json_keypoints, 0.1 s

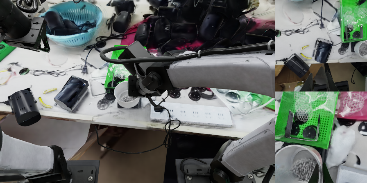R 270 -4 77, 48 15 -86, 9 -99 -12, 5. L 282 262 254, 35 -6 -94, -17 -98 0, 21. Camera -91 9 565, 59 -1 -81, -1 -100 0
{"right": {"points": [211.8, -22.3, 180.3, 268.6, 8.2, 78.3, 270.8, -16.9, 75.2]}, "left": {"points": [239.6, 269.0, 366.3, 277.9, 241.5, 254.1, 285.2, 282.3, 254.2]}}

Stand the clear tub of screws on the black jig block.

{"right": {"points": [211.7, -22.3, 179.8, 267.0, 18.2, 78.7, 270.9, -27.0, 73.0]}, "left": {"points": [239.7, 269.3, 366.3, 277.9, 241.3, 254.1, 285.2, 282.5, 254.1]}}
